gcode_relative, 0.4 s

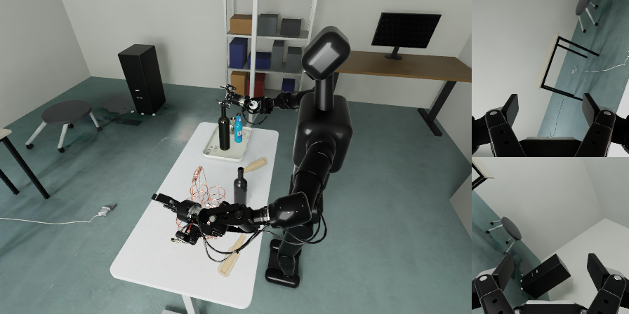R 626 -497 284, 98 -15 13, -19 -54 82, 87. L 529 456 316, 96 -24 -16, -24 -35 -91, 75. Camera 101 954 1020, 21 -74 -64, -96 -27 0

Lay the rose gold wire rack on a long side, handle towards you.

T2 G91 G1 X-83.8 Y-78.3 Z16.9 A3.9 B14.5 C-14.8 S59.7
